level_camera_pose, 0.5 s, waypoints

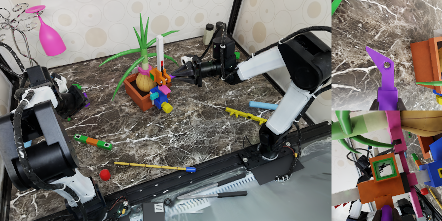R 33 545 595, -98 12 -14, 15 97 -19, 13. L -291 606 522, 26 74 63, 76 -56 34, 19. Camera 730, 0 78 62, 100 0 0
R508636399402512486515597481013 L427652380526574563576444534019

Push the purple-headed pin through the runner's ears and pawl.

R508636399402512486515597481000 L445644376536562570557426536000
